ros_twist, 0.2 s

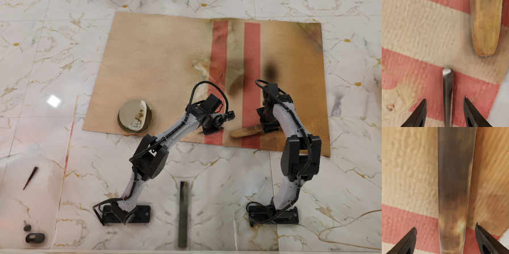R 391 -301 44, 3 -8 -100, -97 -24 -1, 72. L 380 -72 39, 10 -38 -92, -97 -22 -1, 44. Camera -8 6 1112, 34 3 -94, 0 -100 -3

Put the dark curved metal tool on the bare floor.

right_twist: {linear: {x: 0.002, y: 0.000, z: -0.032}, angular: {x: 0.00, y: -0.02, z: 0.00}}
right_gripper: {position: 0.072}
left_twist: {linear: {x: -0.001, y: -0.002, z: -0.029}, angular: {x: 0.00, y: 0.00, z: 0.00}}
left_gripper: {position: 0.044}
